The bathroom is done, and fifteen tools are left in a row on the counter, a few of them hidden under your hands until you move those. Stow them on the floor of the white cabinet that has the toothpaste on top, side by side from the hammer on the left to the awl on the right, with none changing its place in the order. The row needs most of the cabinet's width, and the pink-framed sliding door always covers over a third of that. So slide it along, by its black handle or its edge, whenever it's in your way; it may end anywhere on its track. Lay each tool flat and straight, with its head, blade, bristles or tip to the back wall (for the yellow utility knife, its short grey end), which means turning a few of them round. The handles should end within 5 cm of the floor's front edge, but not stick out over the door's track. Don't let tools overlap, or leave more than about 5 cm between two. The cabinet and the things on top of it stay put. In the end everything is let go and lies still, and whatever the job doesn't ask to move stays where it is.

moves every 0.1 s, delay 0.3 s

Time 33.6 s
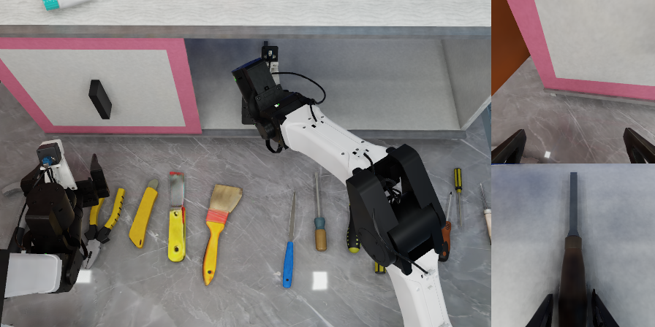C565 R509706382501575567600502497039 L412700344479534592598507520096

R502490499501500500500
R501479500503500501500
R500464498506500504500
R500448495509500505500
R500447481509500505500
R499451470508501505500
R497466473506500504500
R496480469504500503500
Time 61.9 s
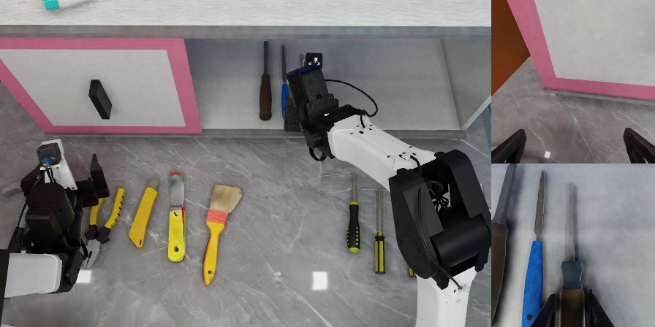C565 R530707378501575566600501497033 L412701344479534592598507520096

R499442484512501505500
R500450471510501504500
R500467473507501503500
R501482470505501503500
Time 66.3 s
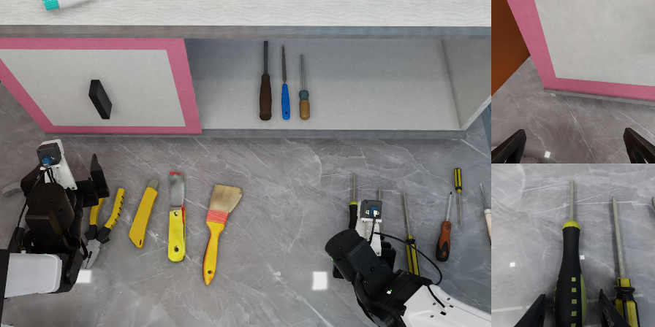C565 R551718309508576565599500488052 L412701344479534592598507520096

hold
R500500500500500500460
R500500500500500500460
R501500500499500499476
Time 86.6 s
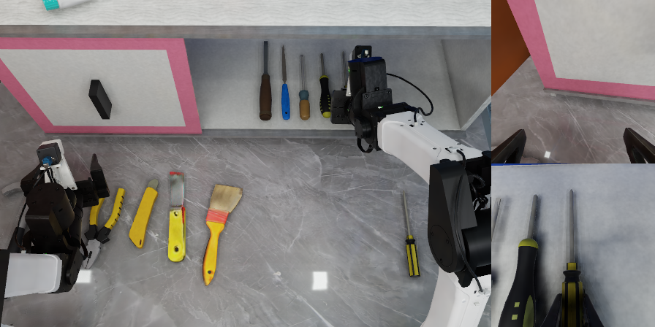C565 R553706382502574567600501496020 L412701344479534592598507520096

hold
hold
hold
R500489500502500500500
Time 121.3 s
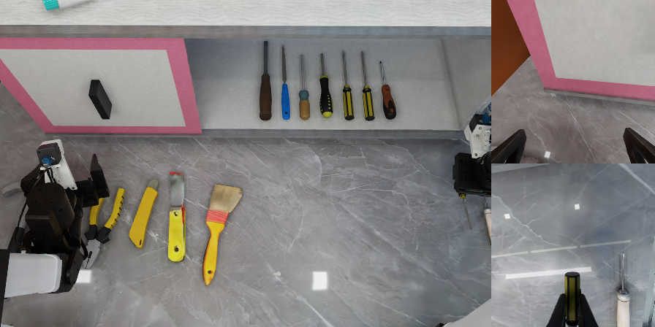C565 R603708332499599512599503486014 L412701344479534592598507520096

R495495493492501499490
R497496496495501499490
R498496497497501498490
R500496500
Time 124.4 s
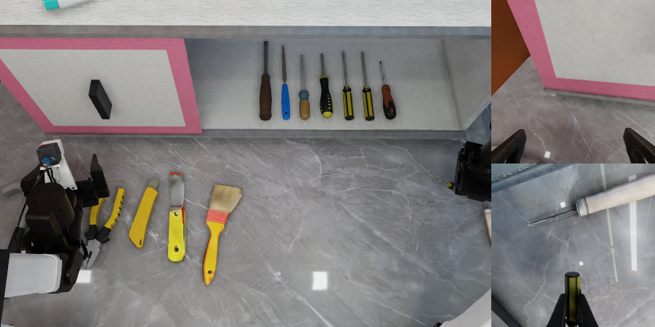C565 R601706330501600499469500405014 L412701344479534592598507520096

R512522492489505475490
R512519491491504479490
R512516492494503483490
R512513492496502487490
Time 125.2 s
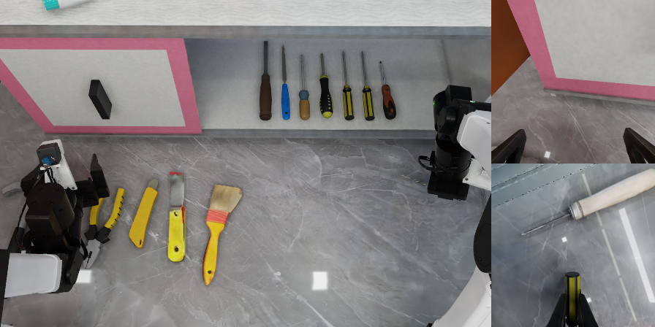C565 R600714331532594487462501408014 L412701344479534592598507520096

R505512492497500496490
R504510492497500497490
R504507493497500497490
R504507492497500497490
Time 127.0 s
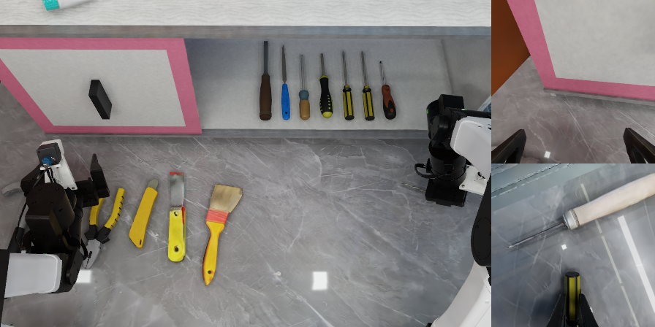C565 R602718329537592485461500408015 L412701344479534592598507520096

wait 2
R499490500503500508505
R498482500506499515505
R497473501509498522508
R498465502511498525506
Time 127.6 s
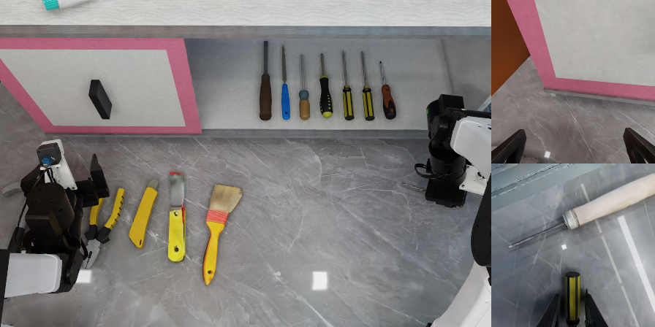C565 R602718329537592485461500408026 L412701344479534592598507520096

R495463502511497527508
R491464504512496528505
R490473504508481521500
R490481504505468514500
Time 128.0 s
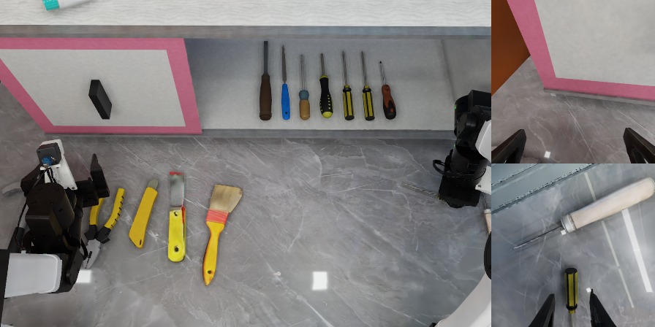C565 R603713329520597491460500408036 L412701344479534592598507520096

R491488504503449508500
R495490505503437505500
R497490507503428503500
R499490507503423502500
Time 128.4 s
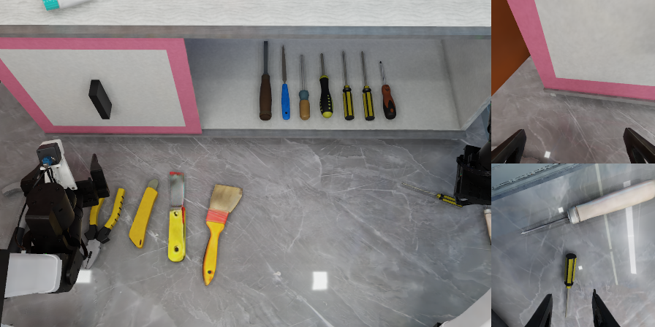C565 R602707328503600497475497403040 L412701344479534592598507520096

R499490507503421502500
R500490507504420502500
R500491507504420502500
R500491508504420502500
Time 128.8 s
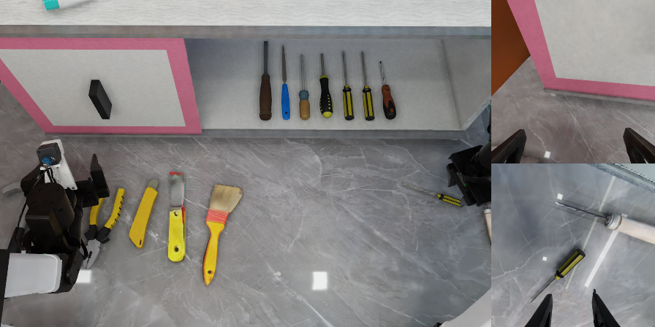C565 R601707328501600496540496408040 L412701344479534592598507520096

R501491508504420502500
R501491508504420502500
R501492508504420502500
R501492507503420502500
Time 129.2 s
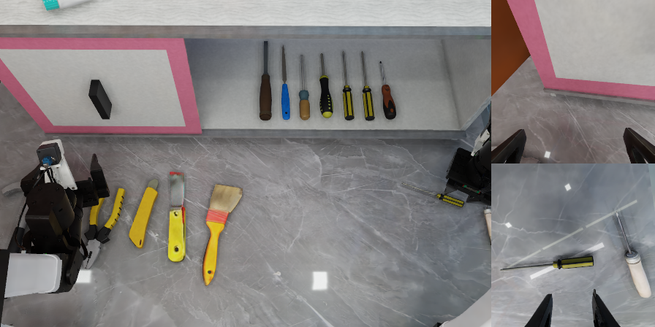C565 R601707328501600497595498469040 L412701344479534592598507520096

R501492508503420501500
R501493508503420501500
R501494507503427501500
R501494506503434501500
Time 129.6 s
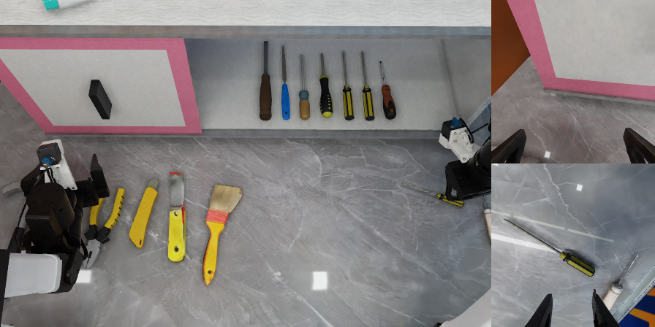C565 R601706328501600497591500542040 L412701344479534592598507520096

R501497507508454507500
R500500507513471514500
R498503508517484520500
R496504507519490524500
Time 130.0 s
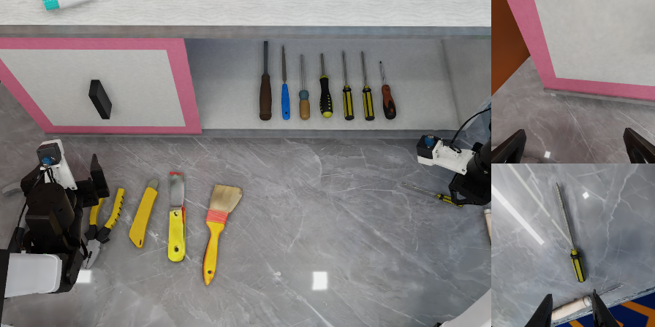C565 R601706328501600497548502588040 L412701344479534592598507520096

R492502510521492525500
R490500513522493526500
R490499514523494526500
R490500513522495527500
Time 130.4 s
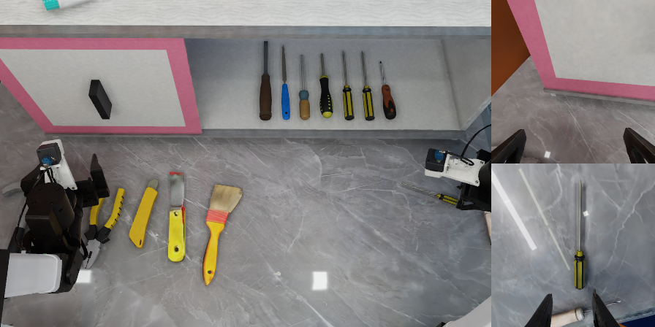C565 R603709327485599505539501592040 L412701344479534592598507520096

R490503512521495528500
R489505510521495528500
R489506509517496521500
R490506509513497514500
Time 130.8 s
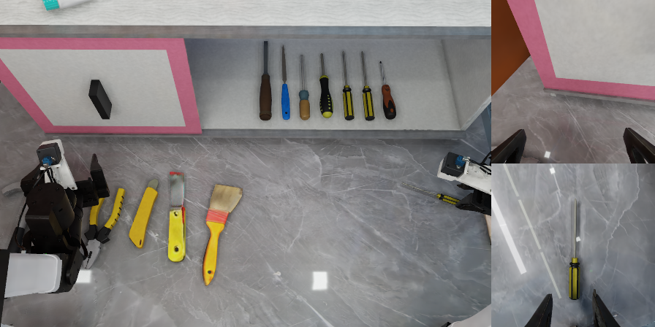C565 R603711328462590522537493593040 L412701344479534592598507520096

R491504509510498509500
R494503509508499507500
R494505507506500506500
R495506505506500506500
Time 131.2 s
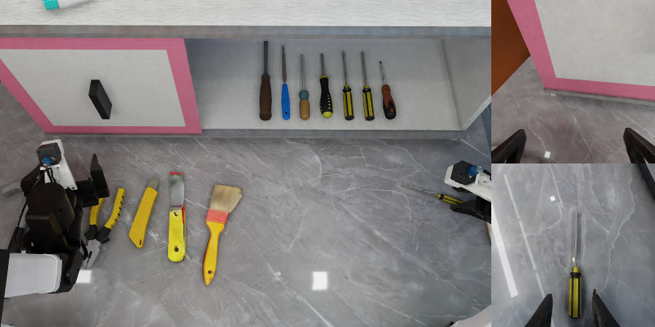C565 R602714329450582528536490593040 L412701344479534592598507520096

R494507504505500505500
R494506504505500505500
R495503505505501505500
R495501505504501505500
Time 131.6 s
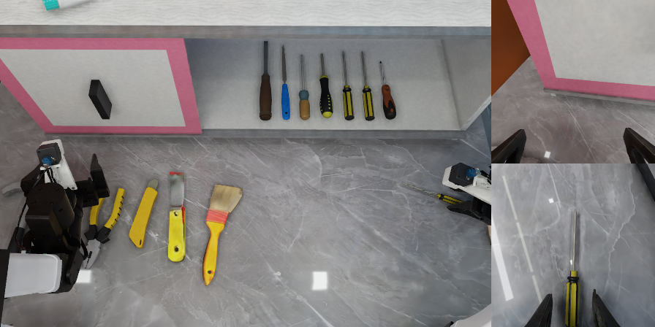C565 R601716329449581529535488593040 L412701344479534592598507520096

R495499505504500505500
R495499505504500506500
R495499504504501506500
R495498505504501506500
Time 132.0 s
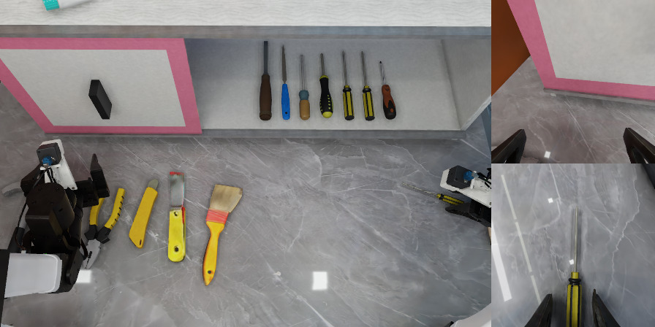C565 R601718329449581530535487593040 L412701344479534592598507520096

R496497504503500504500
R497498502502500503500
R499499501
hold
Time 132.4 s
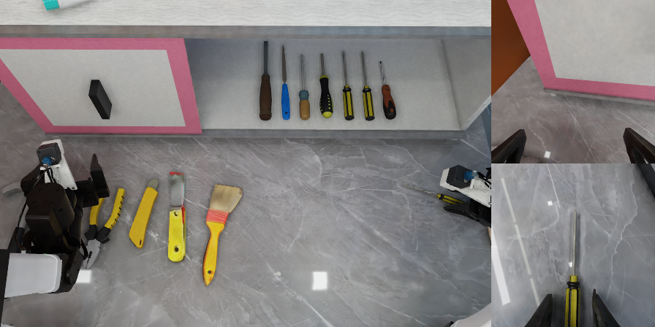C565 R601718330447579531535487593040 L412701344479534592598507520096

hold
hold
hold
hold
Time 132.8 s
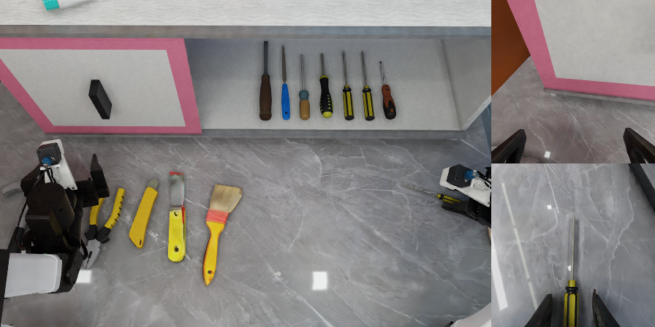C565 R600717331445577533535486592040 L412701344479534592598507520096

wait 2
R504500498500502500500
R507500496500504500500
R506500496500503500460
R503500497500502500460
R500499499500501499482
R499499500500500499487
R499499500500500499487
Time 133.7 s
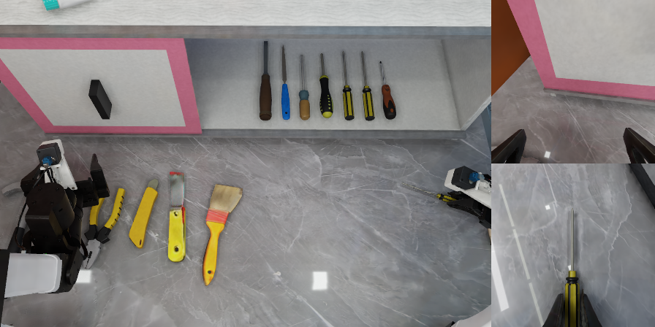C565 R602718330446577534538486591016 L412701344479534592598507520096

R499499500500500499487
R499491500
R499483499
R499472500
R498461502
R497455507
R497454511
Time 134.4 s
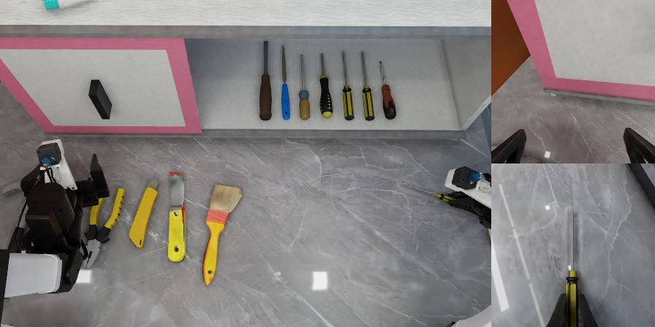C565 R602716329446577534538487591014 L412701344479534592598507520096

R492457514
R488461515
R490471510
R494479505
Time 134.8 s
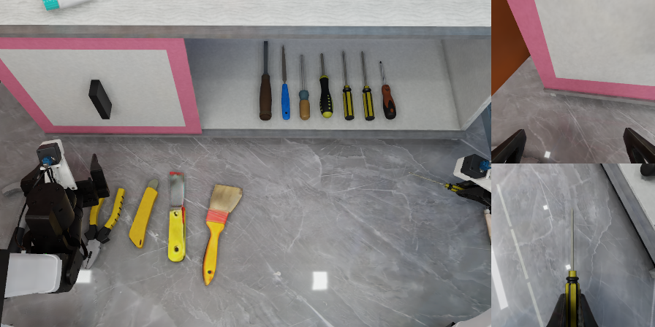C565 R602705332447577536539484591014 L412701344479534592598507520096

R497486500
R498488501
R499488502
R500488502
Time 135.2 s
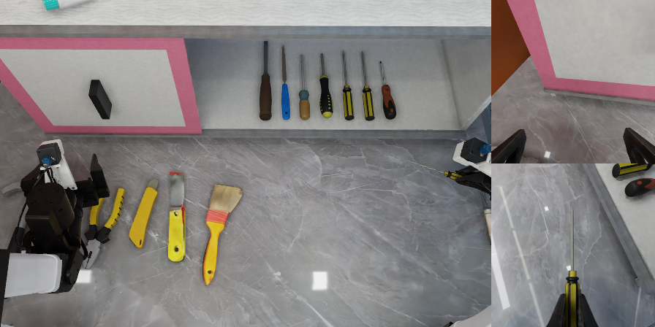C565 R600701335446577534538487591014 L412701344479534592598507520096

R500488502
R500492502
R499497501
hold
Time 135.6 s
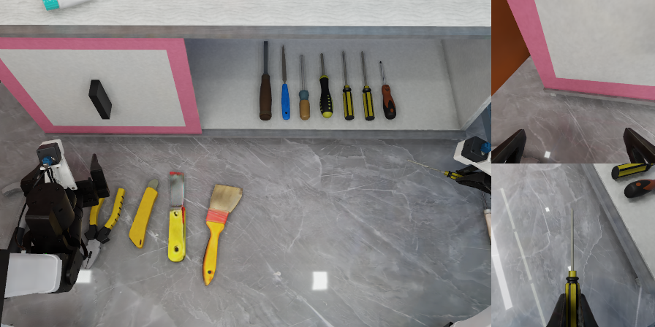C565 R600699335446577534539487591014 L412701344479534592598507520096

hold
hold
hold
hold
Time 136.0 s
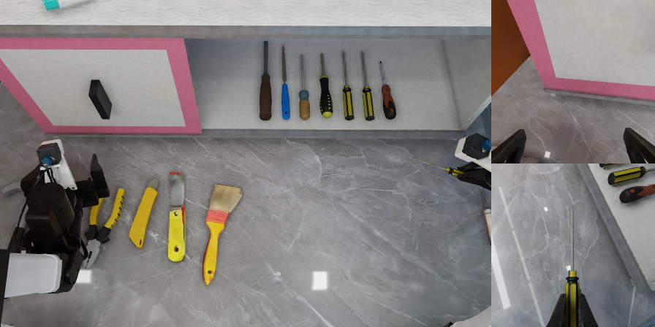C565 R599697335447577535539486591014 L412701344479534592598507520096

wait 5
R497501504500508500490
R493501507500516501490
R490500510500522501490
R490497514502525500490
R494496519503528499490
R496498520503529499490
R498498522503530499490
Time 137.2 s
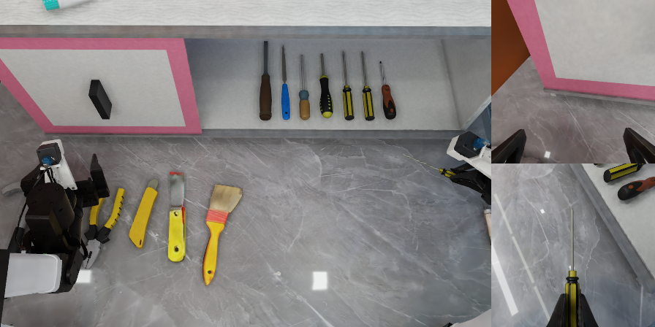C565 R596698335450578539550489586014 L412701344479534592598507520096

R500497523503530499490
R501496523504531499490
R501496523504531499490
R502495523504531498490
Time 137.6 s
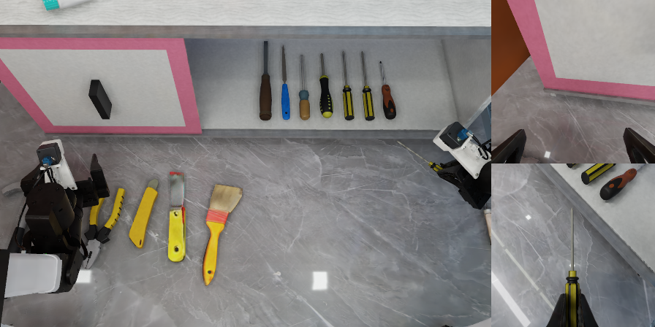C565 R591699338462578549570490571014 L412701344479534592598507520096

R503494524505531498490
R504493523505532498490
R505493522506532498490
R505493522506532498490
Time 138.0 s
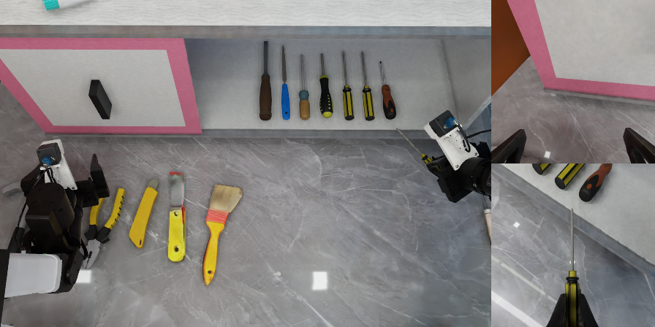C565 R588699342476580555585490551014 L412701344479534592598507520096

R506492522507533498490
R506491525507531498490
R505492526507530498490
R504492536506522498490
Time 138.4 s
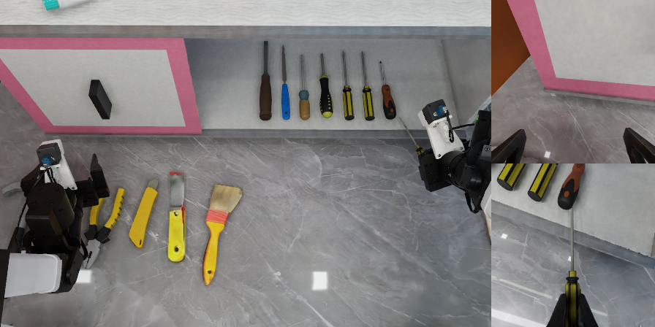C565 R585700346495581559596489524014 L412701344479534592598507520096

R503491546506515498490
R505489553507510498490
R506491551507507498490
R506495545505505499490
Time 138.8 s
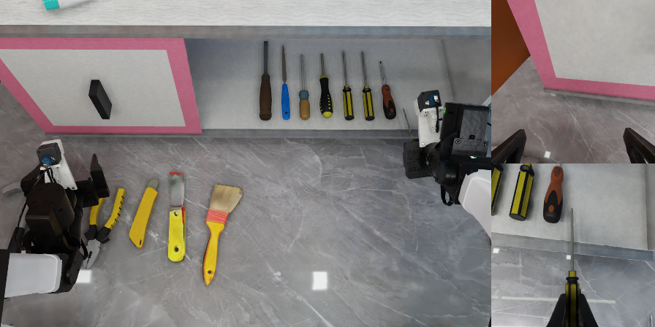C565 R582700351506581558599488506014 L412701344479534592598507520096

R505498542504503499490
R504498530504502499490
R504502525504502498490
R503506521503501498490
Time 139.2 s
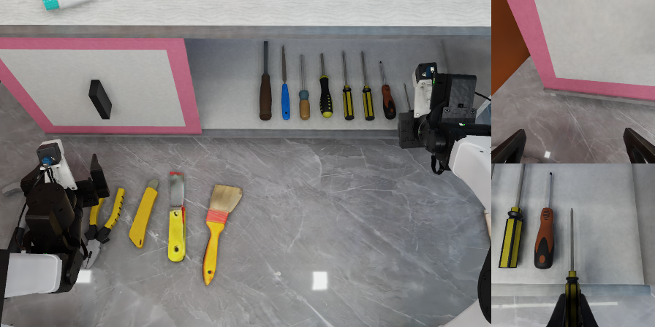C565 R583699366509579560599488500014 L412701344479534592598507520096

R503505522504501498490
R503506521504501498490
R503504519505501498490
R503503520506501498490
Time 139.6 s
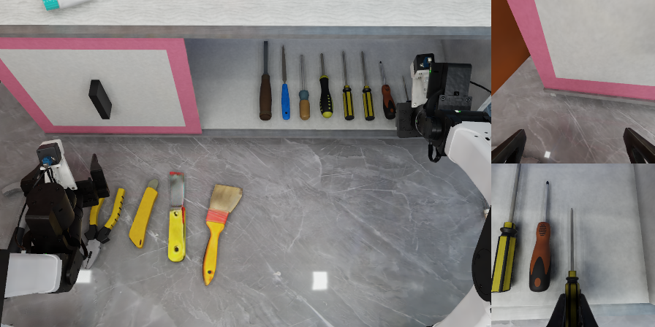C565 R583701370510580559599488500014 L412701344479534592598507520096

R503501520507501498490
R504501519507501498490
R504501519507501498490
R504502518507501498490
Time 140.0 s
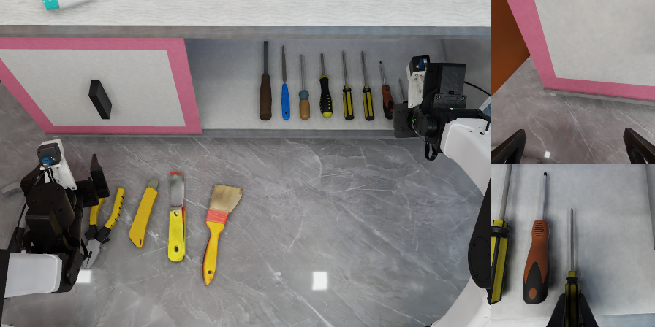C565 R583705371510581557599488500014 L412701344479534592598507520096

R503501517507501498490
R503501515506501498490
R503501513505501498490
R503501512505501498490
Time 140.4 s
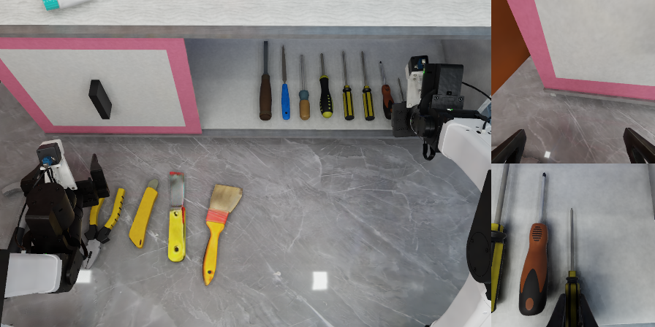C565 R583706373510580559599488500014 L412701344479534592598507520096

R503501511505501498490
R503501511505501498490
R503501509504501499490
R502501506
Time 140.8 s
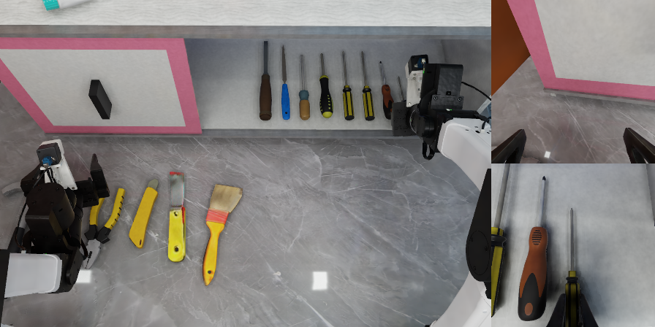C565 R583706374510580560599488500014 L412701344479534592598507520096

R501500503
hold
hold
hold
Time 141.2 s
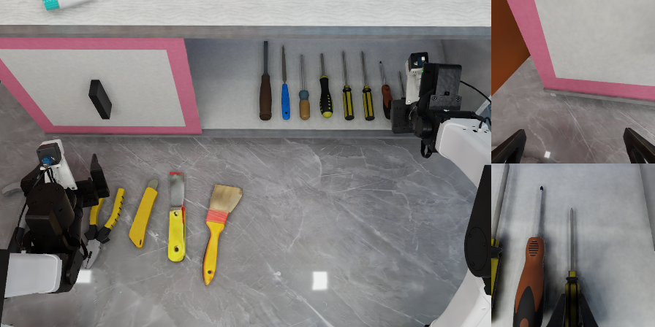C565 R584706376511577563599487499014 L412701344479534592598507520096

R501500499499500500514
R501500499499500500512
R500500499499500500510
hold
hold
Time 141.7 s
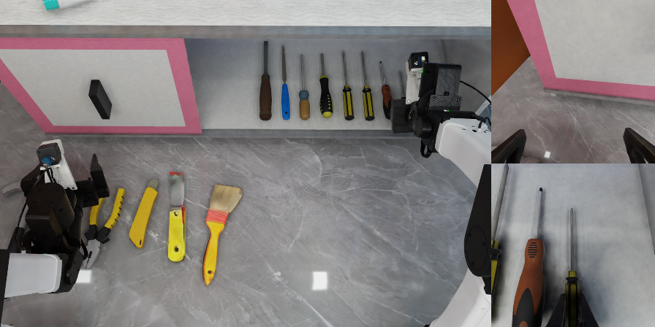C565 R584706377511577563599487498020 L412701344479534592598507520096

hold
R500488501502500500500
R500477502505500500500
R501460502510500499500
R501445501514500499500
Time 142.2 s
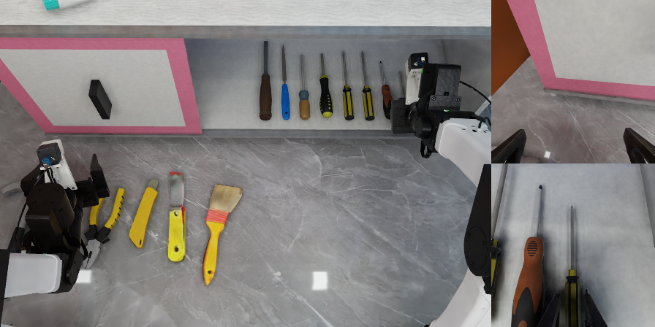C565 R584707376511578562599487499025 L412701344479534592598507520096

R502444486514500499500
R503455471510500500500
R508478460505500500500
R513492459
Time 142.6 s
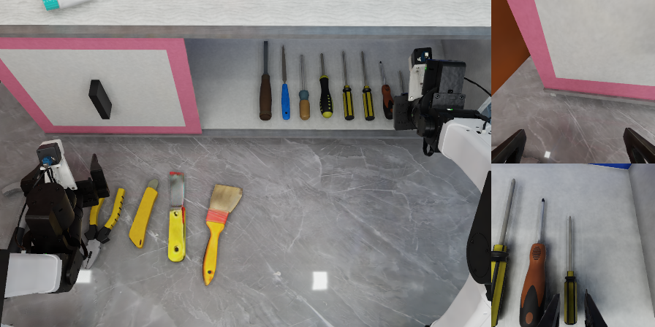C565 R584700376512574566599487498025 L412701344479534592598507520096

R520501460502499501500
R522501463502498503500
R520497467504496503506
R518496470504495503506
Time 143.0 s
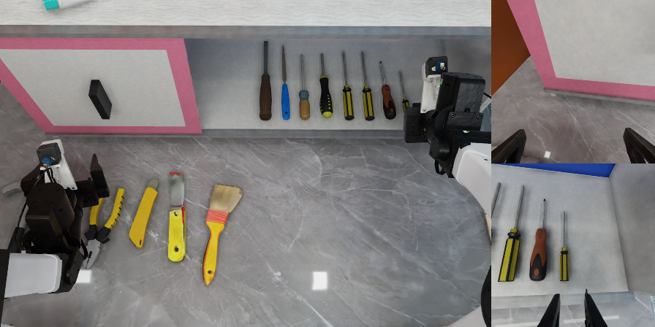C565 R587695362513573568599486495025 L412701344479534592598507520096

R517497469504494503506
R516499469504494503500
R516501468504494503500
R515501468504493502500
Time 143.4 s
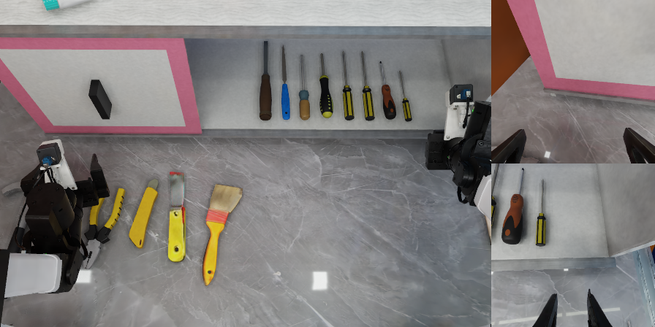C565 R596697351512574566599490494031 L412701344479534592598507520096

R515501468504493502500
R515501468504493502500
R514503468503493502506
R512504467503492503506
